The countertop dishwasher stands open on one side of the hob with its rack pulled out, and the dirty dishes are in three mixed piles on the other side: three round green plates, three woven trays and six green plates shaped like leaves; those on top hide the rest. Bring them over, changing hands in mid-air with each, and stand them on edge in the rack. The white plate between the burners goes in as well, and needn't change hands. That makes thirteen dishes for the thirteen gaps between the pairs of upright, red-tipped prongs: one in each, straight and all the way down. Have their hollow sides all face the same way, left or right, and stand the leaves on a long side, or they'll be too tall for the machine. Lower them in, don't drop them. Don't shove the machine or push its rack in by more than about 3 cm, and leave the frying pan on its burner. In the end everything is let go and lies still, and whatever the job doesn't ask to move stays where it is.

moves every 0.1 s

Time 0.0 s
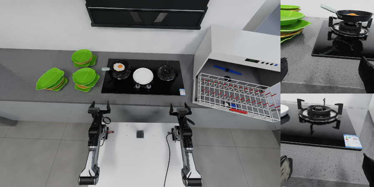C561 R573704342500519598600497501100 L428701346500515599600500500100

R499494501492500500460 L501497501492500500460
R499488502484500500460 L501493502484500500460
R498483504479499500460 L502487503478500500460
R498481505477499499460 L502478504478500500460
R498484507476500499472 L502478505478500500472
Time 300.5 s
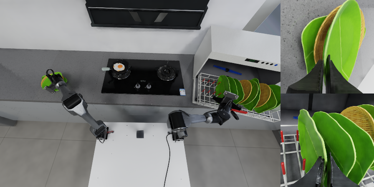C561 R648669340563528572577483439004 L333697383444575537436433539004

R496500501498498499497 L508471494503501502496
R496500501498498498497 L507472495503501502497
R496500501498498498497 L508472494502501502497
R496500501497497498497 L507472495503500503497
R496500501498498499497 L505473497503500503497
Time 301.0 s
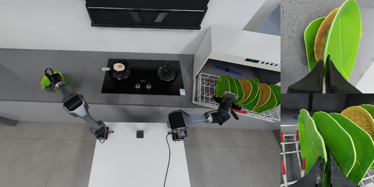C561 R648669340563528572577483439004 L336692380445575537436434539004

R496500501498498499497 L505474498503501503497
R496500501498498498497 L505475498503501503497
R496500501498498498497 L505475498503501503497
R496500501497497498497 L504476499503501503497
R496500501498498499497 L503479500503501502497
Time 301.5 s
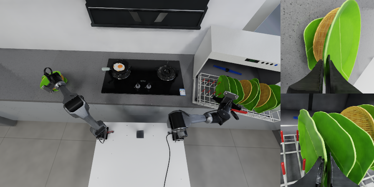C561 R648669340563528572577483439004 L337689379445575536436434539004

R496500501498498499497 L502481501503501502497
R496500501497498498497 L502483501503501502497
R496500501498498498497 L501484501503501503497
R496500501498498498497 L501484501503501503497
R496500501497497498497 L501484501503501503497
R496500501498498498497 L501484501503501503497
R496500501498498499497 L501484501503501503497
R496500501498498499497 L501484501503501503497
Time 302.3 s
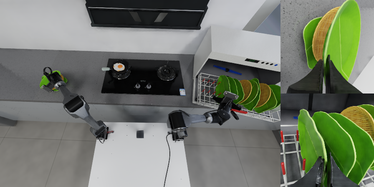C561 R648669340563528572577483439004 L337687379444574537436433539004

R496500501498498498497 L501487501503501502497
R496500501498498498497 L500491502
R496500501497498498497 L499496501
R496500501498498499497 L499498501
R496500501498498499497 L499498501
R496500501497497498497 L499498501
R496500501498497498497 L499498501
R496500501498498498497 L499498501
R497500501497498498497
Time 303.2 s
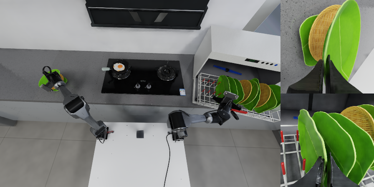C561 R648669340563528572577483439004 L337684379444573539438432538004

R497500501498498498497
R496500501498498499497
R496500501498498498497
R496500501498498498497
R496500501497497498527 L513496505500503501497
R496500501498498499527 L526491511500507502497
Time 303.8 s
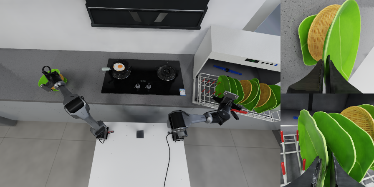C561 R648669340563528572577483439019 L338683380444572540438431538004

R497500500498498499519 L537488515500510503497
R499499499498498498500 L543489517499512503497
R493497493497498498500 L544491516499512502497
R487494487497497498500 L543493515498512502497
R478491482498496498500 L544495513498513502497
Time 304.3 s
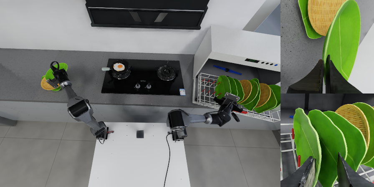C561 R648668336565528571576483437030 L355675386448569550448427545004

R471490480498495498500 L545497513498513502497
R462496488498494504510 L545498512498513502497
R455505496498493510510 L545499512498513502497
R453513509500491517506 L545500511498513502497
R454517517502491521500 L545501510498513502497
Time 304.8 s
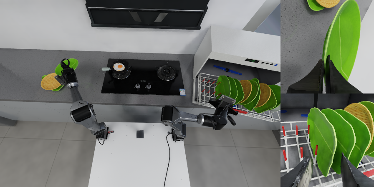C561 R634666332559532574580490440039 L373671391455566560459425552004

R457518522504491524500 L545501509498513502497
R459518524504490525500 L544502509499513502497
R459516525504490526500 L544503508499514502497
R460514525503490526500 L545504508499514502497
R460511524502490525500 L545503508499515502497
